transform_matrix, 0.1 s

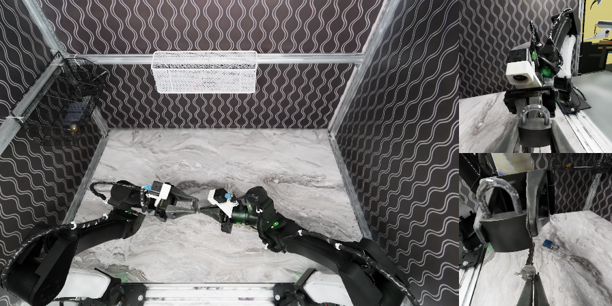R 206 12 205, 20 96 -18, 98 -21 -3, 2. L 195 44 261, -18 -98 7, -98 17 -12, 32. Camera -121 -66 892, 63 0 -78, 0 -100 0
right matrix: 0.065 0.977 0.204 0.206 0.174 -0.213 0.961 0.012 0.983 -0.027 -0.184 0.205; gripper: 0.002
left matrix: -0.105 -0.978 -0.180 0.195 0.093 0.170 -0.981 0.044 0.990 -0.120 0.073 0.261; gripper: 0.032

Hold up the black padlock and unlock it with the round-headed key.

right matrix: 0.041 0.997 -0.071 0.199 0.145 0.064 0.987 0.020 0.989 -0.051 -0.142 0.219; gripper: 0.000
left matrix: -0.053 -0.982 -0.182 0.194 0.076 0.178 -0.981 0.041 0.996 -0.066 0.066 0.247; gripper: 0.000
